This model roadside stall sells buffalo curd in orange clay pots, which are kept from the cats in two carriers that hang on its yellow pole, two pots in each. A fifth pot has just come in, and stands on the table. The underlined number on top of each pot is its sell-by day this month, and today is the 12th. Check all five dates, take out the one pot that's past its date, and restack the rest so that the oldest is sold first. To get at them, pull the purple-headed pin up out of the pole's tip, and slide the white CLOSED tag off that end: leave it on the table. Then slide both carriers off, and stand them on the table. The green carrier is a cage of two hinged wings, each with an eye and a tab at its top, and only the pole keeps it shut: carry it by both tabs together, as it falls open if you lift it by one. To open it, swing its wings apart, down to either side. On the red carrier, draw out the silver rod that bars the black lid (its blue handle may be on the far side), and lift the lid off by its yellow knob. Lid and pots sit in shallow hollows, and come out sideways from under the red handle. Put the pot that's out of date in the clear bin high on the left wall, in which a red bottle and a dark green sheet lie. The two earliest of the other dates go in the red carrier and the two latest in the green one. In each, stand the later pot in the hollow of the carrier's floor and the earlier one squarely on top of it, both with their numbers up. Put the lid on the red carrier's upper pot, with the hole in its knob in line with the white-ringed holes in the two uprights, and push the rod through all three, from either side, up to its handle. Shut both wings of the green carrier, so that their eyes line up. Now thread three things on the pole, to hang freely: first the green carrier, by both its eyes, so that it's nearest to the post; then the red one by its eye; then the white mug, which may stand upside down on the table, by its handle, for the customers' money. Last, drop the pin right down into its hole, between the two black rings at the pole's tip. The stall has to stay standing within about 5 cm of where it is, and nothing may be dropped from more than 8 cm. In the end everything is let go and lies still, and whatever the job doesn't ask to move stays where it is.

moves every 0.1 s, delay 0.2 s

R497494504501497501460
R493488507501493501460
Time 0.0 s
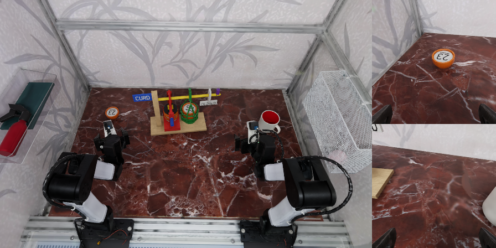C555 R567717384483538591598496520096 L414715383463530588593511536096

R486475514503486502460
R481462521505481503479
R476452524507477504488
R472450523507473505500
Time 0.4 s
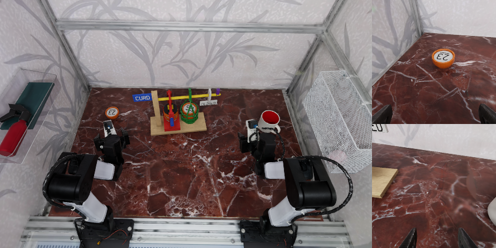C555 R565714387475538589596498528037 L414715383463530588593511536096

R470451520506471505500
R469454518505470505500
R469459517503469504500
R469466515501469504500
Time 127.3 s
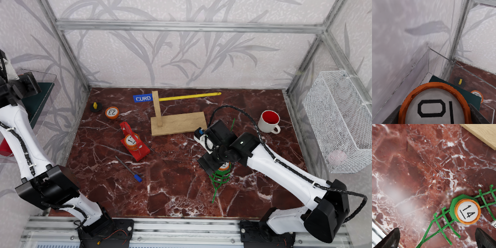C555 R521696341472591529572500569087 L362638382464553576590500543068

L500502500
hold
hold
hold
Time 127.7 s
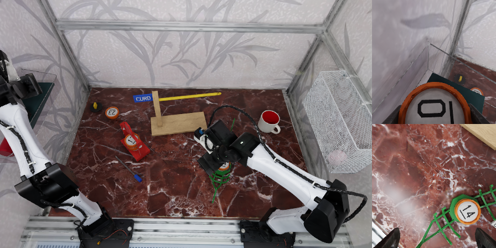C555 R521696341472591529572500569087 L362640382464556575590500543068

hold
hold
L500500500500500500514
L500500500500500500513
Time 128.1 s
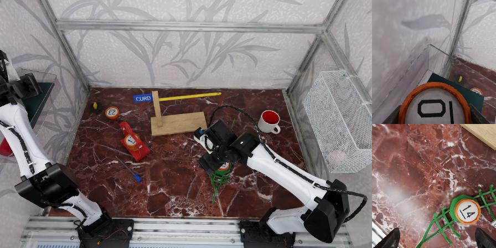C555 R521696341472591529572500569087 L362640382464555575590500543068

L500500500500500500509
hold
hold
hold
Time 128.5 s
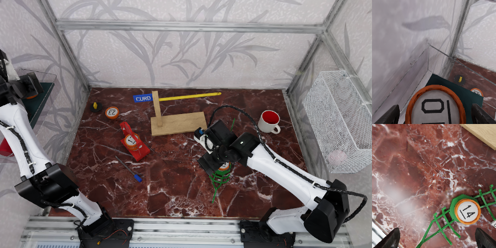C555 R521696341472591529572500569087 L362639382464555575590500543079

L505493495502500501500
L510485490504500502500
L524475482507501504500
L538466474510503505500
L547471475509505504500
L550480481507507502500
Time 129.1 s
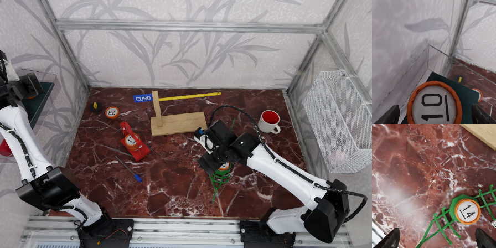C555 R521696341472591529572500569087 L366636378463552577590501543079

L548495488503507499500
L533506495500505497500
L532510495498504497500
L535510491498504497500
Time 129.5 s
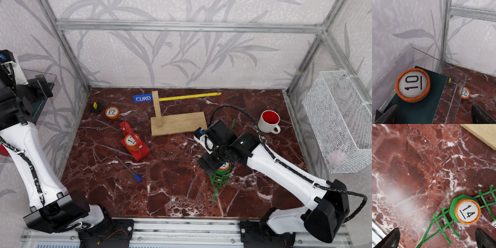C555 R521696341472591529572500569087 L381628372468544584594502534079

L534508490498504497500
L535505486499504497500
L534505486499503497500
L537514488498505496500
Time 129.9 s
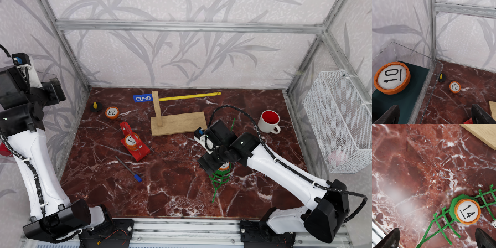C555 R521696341472591529572500569087 L391628370473544586596503529079

L536519489498506496500
L530530492499507496500
L525536496500508497500
L522540500503510498500
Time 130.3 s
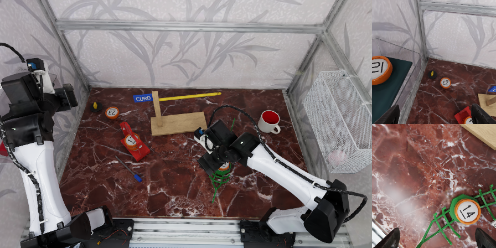C555 R521696341472591529572500569087 L402633366480545587598502521079

L523536504505513498500
L526533506507515499500
L528529507508516500500
L529529506509517500500
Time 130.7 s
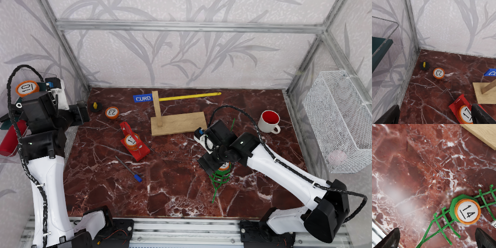C555 R521696341472591529572500569087 L407649365489547588599499513079

L529529506509517500500
L523518505508514500500
L523519505507515500500
L523522505508516500500
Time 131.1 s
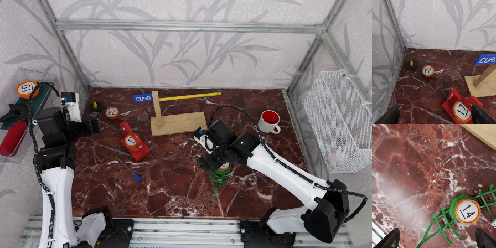C555 R521696341472591529572500569087 L414661365501544590600498500079

L525533503507518500500
L521525502505515500500
L518523502505517500500
L515524502506519501500
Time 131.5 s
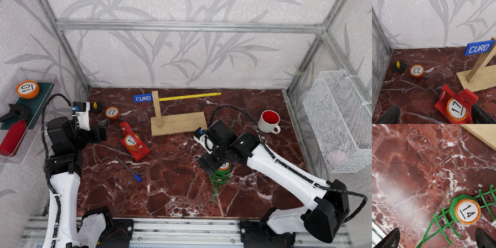C555 R521696341472591529572500569087 L420672366513541590599497487079

L513531501505519500500
L515537500504522500500
L516536500505524500500
L516532499505522500500
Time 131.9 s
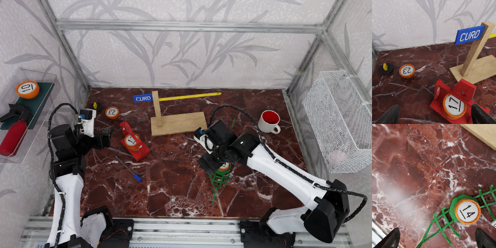C555 R521696341472591529572500569087 L421681367526538589596498473079

L517533498505523500500
L518532497506525500500
L515529497506523500500
L515531495505522500500
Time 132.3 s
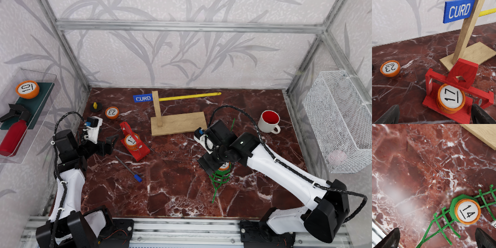C555 R521696341472591529572500569087 L424694368543538582589498455079

L516527494506521500500
L515525494505519500500
L514523493504517499500
L511514492504513498500
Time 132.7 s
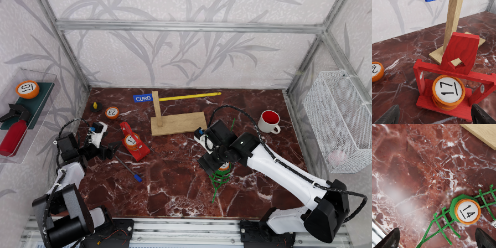C555 R521696341472591529572500569087 L426704368556538574580499440079

L510511492503511498500
L509509493503510498500
L509511493501509497500
L508510494501508497500
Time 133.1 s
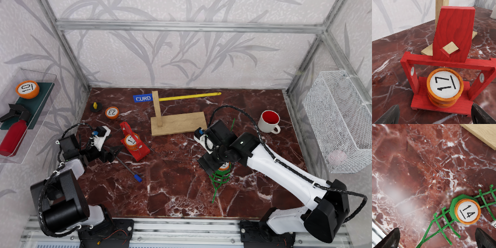C555 R521696341472591529572500569087 L427709368562537569574502432079

L508507495501507497500
L507506495501507497500
L507506496501507496500
L507504496500507496500
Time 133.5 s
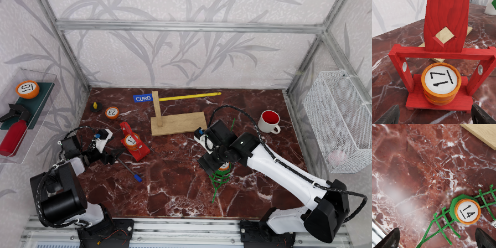C555 R521696341472591529572500569087 L428713367565537566570502429079

L506501495500505496500
L506498495500504496500
L506499494499503495500
L506499493498503495500
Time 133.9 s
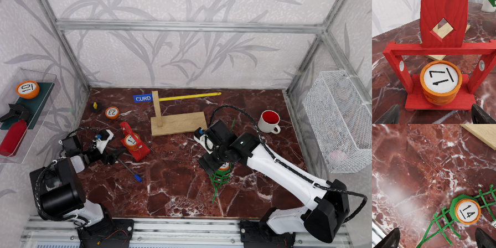C555 R521696341472591529572500569087 L428715368567536564568504427079

L506499494498503495500
L505500494498502495500
L504500496498501496500
L502500497
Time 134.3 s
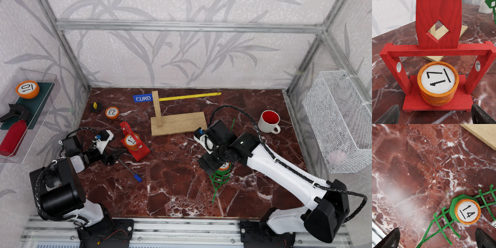C555 R521696341472591529572500569087 L429714367569535563567503425079

L502501498
L501502499
hold
hold
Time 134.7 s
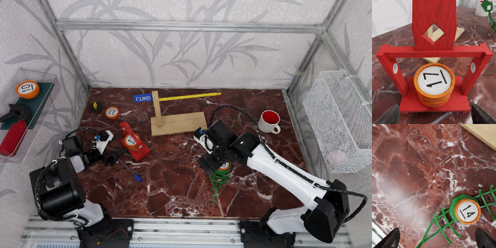C555 R521696341472591529572500569087 L429714366570534562566501425079

hold
hold
L506503505
L511506510
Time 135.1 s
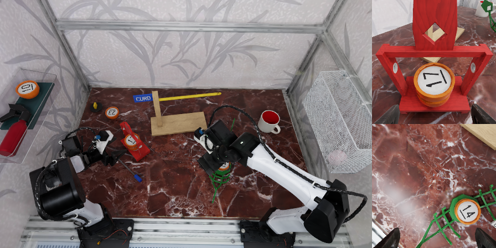C555 R521696341472591529572500569087 L429714366570534562566500425079

L517508516
L517509520
L514507521502497503500
L506503517503496503500
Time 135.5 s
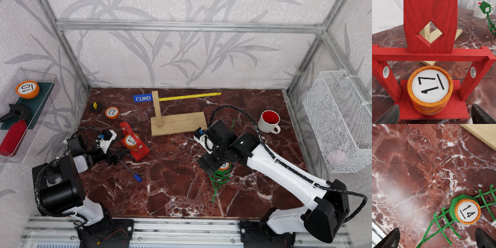C555 R521696341472591529572500569087 L435717369573534560564497424079

L504502516503496503500
L503502515503496503500
L505504514502497503500
L504503511502497503500
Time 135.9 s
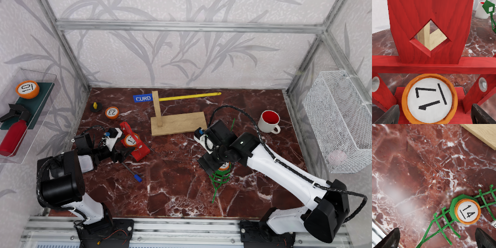C555 R521696341472591529572500569087 L438718372572533561565497424079

L502504510502497503500
L501505509503498503500
L502508508502498503500
L502507507502498503500
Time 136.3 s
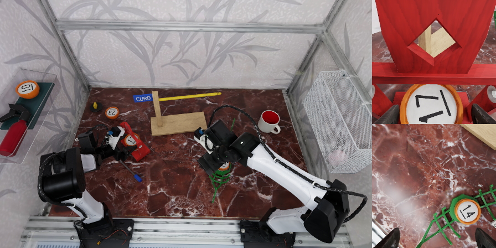C555 R521696341472591529572500569087 L439719374571533562566497425079

L502504506502498503500
L500501506503498503500
L499500505503498503500
L499500504502498503500
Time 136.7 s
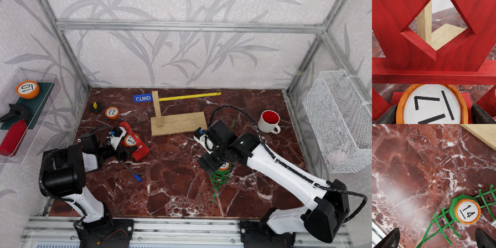C555 R521696341472591529572500569087 L440721375571533562566497425079

L500501503502499503500
L500501503501499503500
L500501503
L500500502
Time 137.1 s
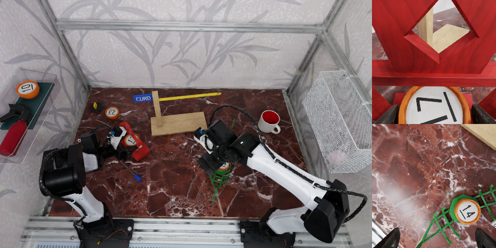C555 R521696341472591529572500569087 L440721376570533563567498426079

hold
hold
hold
hold
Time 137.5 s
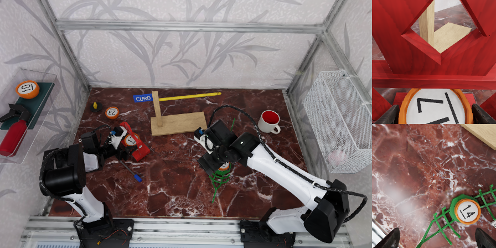C555 R521696341472591529572500569087 L440722376569535563568499426079

L500499500501500500478
L500499500501500500478
L500499500501500500489
L500499500501500500491
